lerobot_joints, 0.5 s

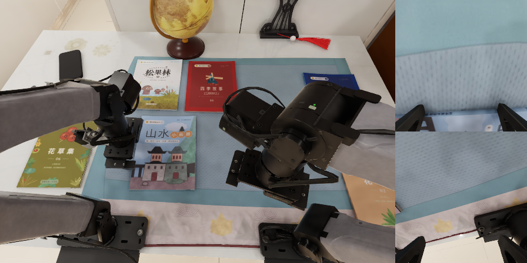R joints 50 61 49 -78 1 69, 87 -117 106, 0 -1 -100, -31 -95 1, 92. L joints -11 78 39 -48 -3 -101, 201 205 15, 5 5 -100, 100 1 5, 92. Camera -45 -5 545, 51 5 -86, 5 -100 -2
{"right_j1.pos": 50.4, "right_j2.pos": 60.6, "right_j3.pos": 49.4, "right_j4.pos": -78.4, "right_j5.pos": 0.5, "right_j6.pos": 68.9, "right_grip.pos": 100, "left_j1.pos": -11.4, "left_j2.pos": 77.9, "left_j3.pos": 38.5, "left_j4.pos": -47.7, "left_j5.pos": -2.6, "left_j6.pos": -101.5, "left_grip.pos": 100}

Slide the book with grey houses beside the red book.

{"right_j1.pos": 50.4, "right_j2.pos": 60.6, "right_j3.pos": 49.4, "right_j4.pos": -78.4, "right_j5.pos": 0.5, "right_j6.pos": 68.9, "right_grip.pos": 100, "left_j1.pos": -16.3, "left_j2.pos": 78.0, "left_j3.pos": 38.6, "left_j4.pos": -48.7, "left_j5.pos": 0.5, "left_j6.pos": -109.7, "left_grip.pos": 100}
